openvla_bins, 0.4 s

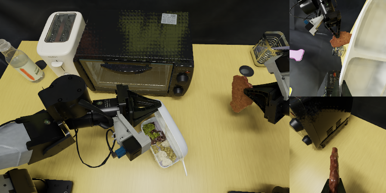R 283 -15 427, -46 -33 82, 82 -50 26, 10. L 27 21 374, 97 -11 20, -6 73 68, 5. Camera 555, -3 -46 -89

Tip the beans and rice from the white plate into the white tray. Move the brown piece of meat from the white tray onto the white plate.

128 128 128 128 128 128 0 128 128 127 128 128 128 0
